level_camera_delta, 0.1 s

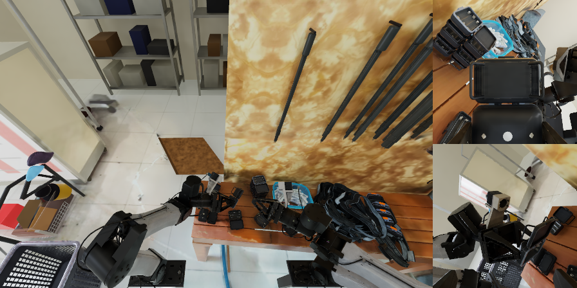R 146 626 275, -83 10 55, 38 82 42, 87. L 44 703 313, 95 30 11, 30 -73 -62, 61. Camera 854, -1 74 67, 100 2 0

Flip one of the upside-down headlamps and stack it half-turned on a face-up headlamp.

R484493502501481512499 L502451492497494474490
